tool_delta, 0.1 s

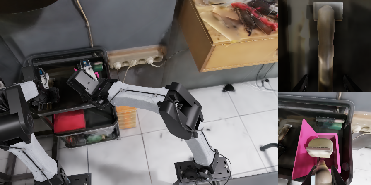R -180 705 468, -28 66 70, 93 2 36, 27. L -391 833 471, -8 92 37, 98 0 21, 61. Camera 848, 2 85 52, 100 -2 0

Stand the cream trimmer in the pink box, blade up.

R493504502499501500473 L503501499500502500501
